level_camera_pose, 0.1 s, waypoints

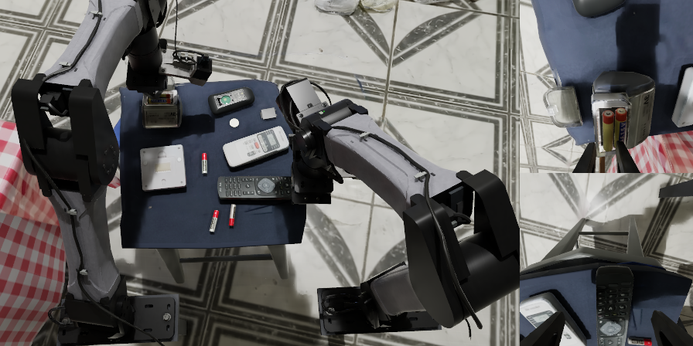R 75 773 285, -6 100 8, 2 8 -100, 81. L -215 738 456, -8 100 -2, 3 -2 -100, 20. Camera 814, -1 93 36, 100 1 0
R519693321494600508502508400081 L446684364492600498503498400020

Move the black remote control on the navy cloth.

R519693320495600506503507400080 L446684364492600499502499400019
